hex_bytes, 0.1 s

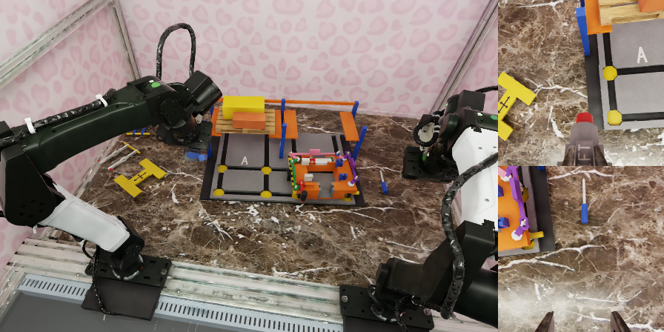R 389 538 464, 7 91 41, 99 -1 -16, 41. L -137 527 564, 1 84 54, 99 8 -13, 14. Camera 746, 0 74 67, 100 0 0

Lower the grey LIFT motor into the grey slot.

8008008008008008008EA8268297FE80A81F7FAFFF
